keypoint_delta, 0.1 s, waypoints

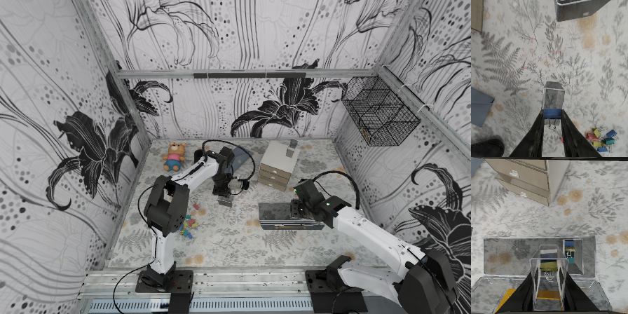R 250 767 368, -7 89 46, 99 10 -3, 32. L -40 791 449, 21 98 -3, -14 0 -99, 24. Camera 882, 0 76 64, 100 0 0

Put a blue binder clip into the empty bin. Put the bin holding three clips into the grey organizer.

R499499500499495504489496507 L502509500504498500511497486
